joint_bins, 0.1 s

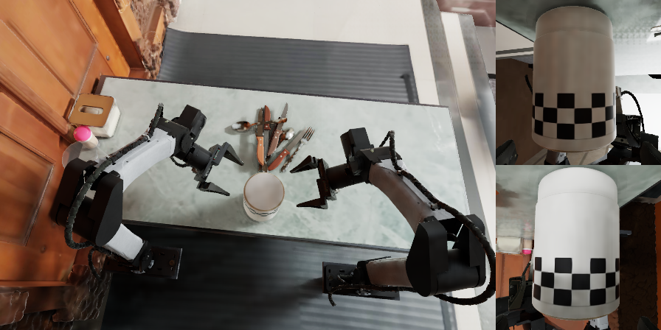R joints 14 88 54 -52 -60 94, 214 -105 143, -19 85 -49, -98 -22 -1, 93. L joints -20 96 61 -49 60 -95, 228 72 137, -26 -83 -50, 95 -30 1, 92. Camera -33 17 897, 37 2 -93, 9 -100 1

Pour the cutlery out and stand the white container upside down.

128 128 128 128 128 128 255 128 128 128 128 128 128 255
